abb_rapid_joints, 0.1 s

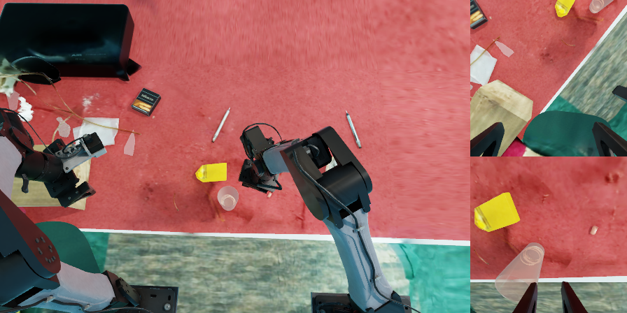R joints 31 142 74 -14 -8 45, 330 -19 136, 3 19 -98, -24 -95 -19, 27. L joints 34 100 64 -53 17 87, 271 384 348, 16 -22 -96, -80 -60 1, 91. Camera 50 21 1105, 35 1 -94, 4 -100 0
T_ROB_R: MoveAbsJ [31.0,142.1,74.0,-14.4,-8.0,45.2], vmax, fine, tool0;
T_ROB_R: g_MoveTo 26.5;
T_ROB_L: MoveAbsJ [34.4,99.6,64.1,-53.5,16.7,87.4], vmax, fine, tool0;
T_ROB_L: g_MoveTo 91.3;

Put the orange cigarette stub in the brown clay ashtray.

T_ROB_R: MoveAbsJ [28.8,145.7,74.4,-16.8,-2.2,50.3], vmax, fine, tool0;
T_ROB_R: g_MoveTo 26.9;
T_ROB_L: g_MoveTo 92.0;
